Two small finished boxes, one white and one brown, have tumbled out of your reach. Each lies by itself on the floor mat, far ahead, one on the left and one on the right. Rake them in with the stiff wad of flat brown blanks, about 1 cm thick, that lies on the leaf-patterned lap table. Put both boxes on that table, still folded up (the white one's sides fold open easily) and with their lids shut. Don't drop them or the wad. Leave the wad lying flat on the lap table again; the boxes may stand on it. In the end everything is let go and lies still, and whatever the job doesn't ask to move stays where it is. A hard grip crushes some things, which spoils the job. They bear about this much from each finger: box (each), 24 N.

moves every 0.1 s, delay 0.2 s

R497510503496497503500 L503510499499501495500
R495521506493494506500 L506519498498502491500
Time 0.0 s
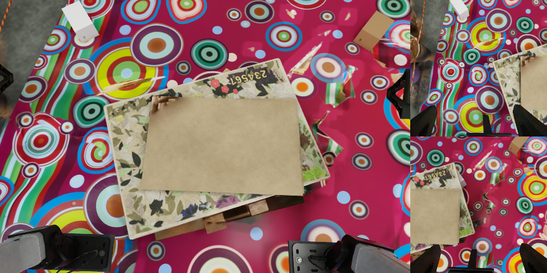C571 R584604304499589546600501500092 L408601311500587549600502497092

R487543511486488514500 L513538497496504481495
R481559514481483521500 L518549495497505473495
R475566512480481528500 L525557493496507466494
R471565509482481532500 L530558493497508463500
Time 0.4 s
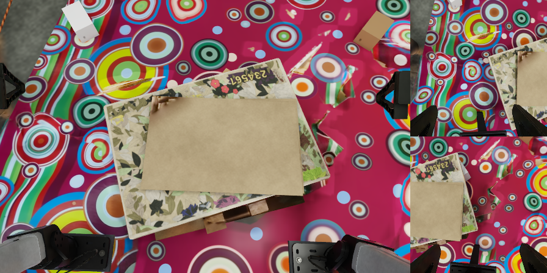C571 R583613306489593535599509505092 L409612310510590543600490498089

R468556504486484536500 L532555495498509461494
R467550502489486539500 L532555496499509460500
R467543500492491542500 L530556497499509460495
R468539500494496544500 L529555496499508460500
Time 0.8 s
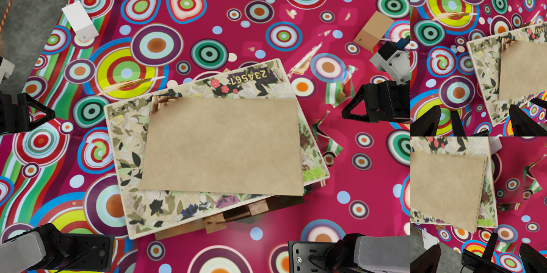C571 R576637307456590506590543513092 L416636306543584532589455498082

R470533501497502544500 L528551497501507460495
R472528503498507543500 L526550498502506461500
R478526506501510537500 L523546500503504463495
R484525509503512531500 L520544501504502466500
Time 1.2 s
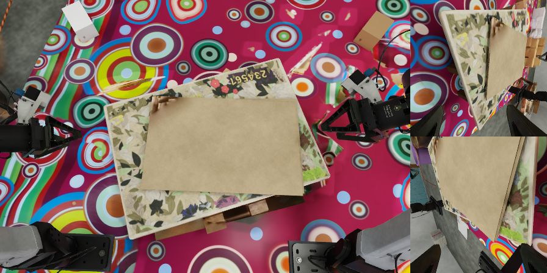C571 R567653304423563491563578504092 L424660302576563520564423502076

R491524510506510520500 L515536503507500472500
R496524510507508512500 L510530506509499477500
R498517509506505506500 L503517512511498485500
R499512507504504504500 L499511515512497491500
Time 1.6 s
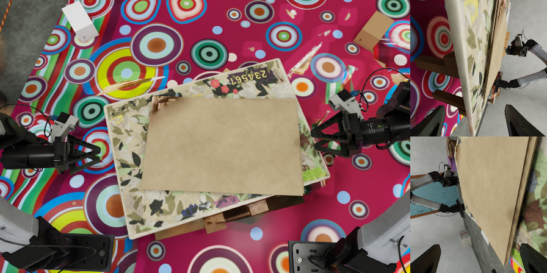C571 R562664304408538497538592496092 L432677297594532511531405510073

R500506506503503503500 L497503514511497496500
R500502505503502503500 L497500512509497498500
R500501504503502502500 L497498510507497499500
R501501504503502502500 L497499509505497500500
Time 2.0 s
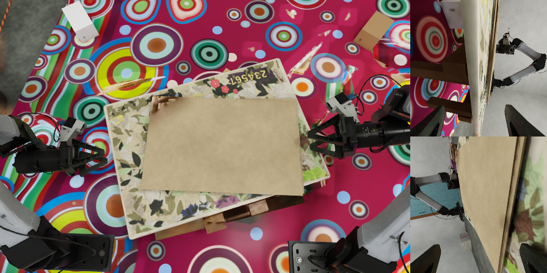C571 R562668304407536500536593497092 L433681298597521513521402505073

R501500504503502502500 L497499509504497500500
R501500505503502502500 L497499508503498500500
R501501504 L497499507503498500500
R501501503 L497500506
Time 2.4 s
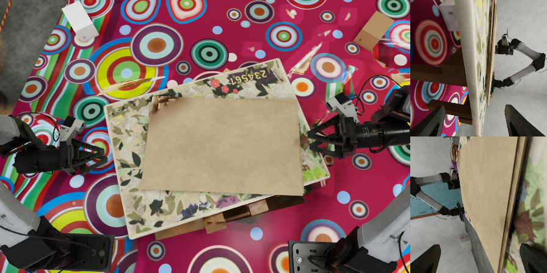C571 R562668305406535500535594498092 L433681299597520514520402503073

R501500502 L498500503
L499501502
hold
hold
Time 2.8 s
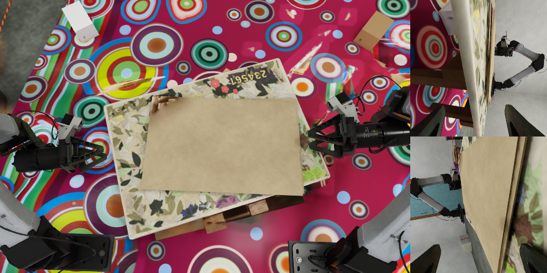C571 R562668305406534502534594499092 L432681300597520516520402501073

R496501501
R493501501
R482501500
R472500499497500500500
R462499498496499499500
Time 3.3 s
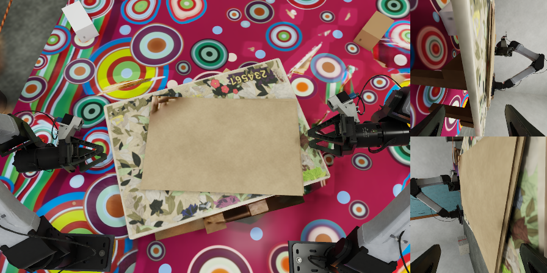C571 R562669306406534504534594501092 L432681301597520516520402501073

R458499496495498498500
R457499494492498498500
R455500492489499498500
R454500490488499498500
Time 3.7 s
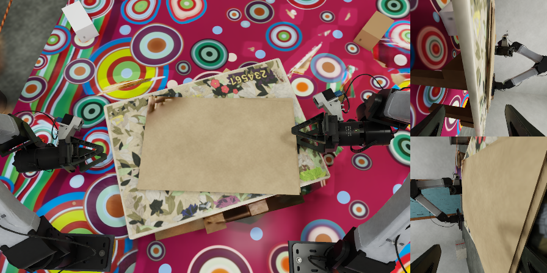C571 R551669309406533507533594507092 L432681301597520517520402501073

R454500489485500498500
R455500489483501498500
R456501490483502498500
R457500490482503498500
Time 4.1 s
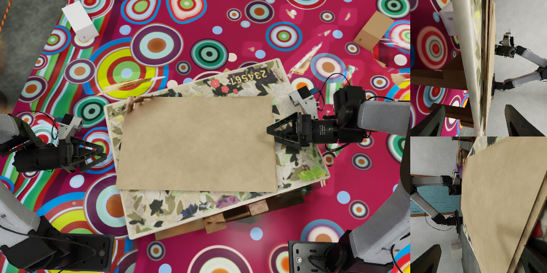C571 R536669310406533506533593513092 L432681301597520517520402501073

R458501490482503498500
R463500491483504498500
R468499492485504497500
R484497494486504497500
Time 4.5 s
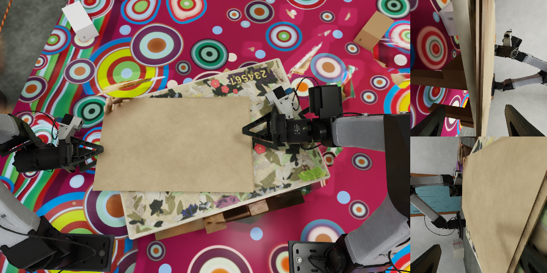C571 R522669309405532503532594511092 L432681301597520517520402501073

R497495496489504497500
R511490498494504497500
R519486499499503498500
R518485503504502498500
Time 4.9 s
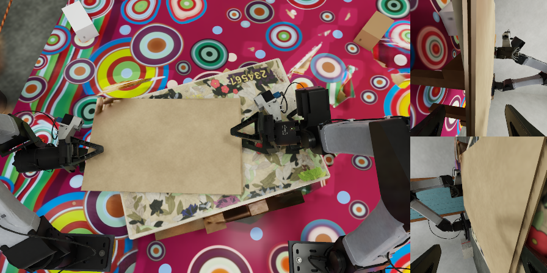C571 R517669306406533500533594498092 L432681301597520517520402501073

R512484507508500499500
R504484508509498500500
R501484510510498501500
R499484511509499501500
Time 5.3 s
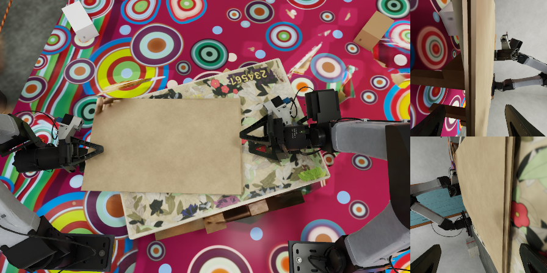C571 R523669304407536500535593490092 L432681301597520517520402501073

R499485509507500501500
R499486509506500501500
R499486509506500501500
R499488508505500501500
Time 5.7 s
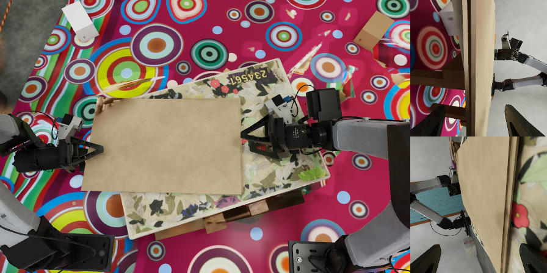C571 R523669304407535500535593493092 L432681301597520517520402501072

R499492505503500500500
R499496502
hold
hold
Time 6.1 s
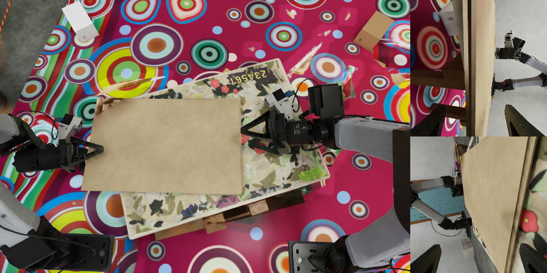C571 R523665306406535502535594498092 L432681301597520517520402501072

hold
hold
R503496500 L500500498500501500460
R507491500 L501499498499502500460
R515480502 L501497498499502500460
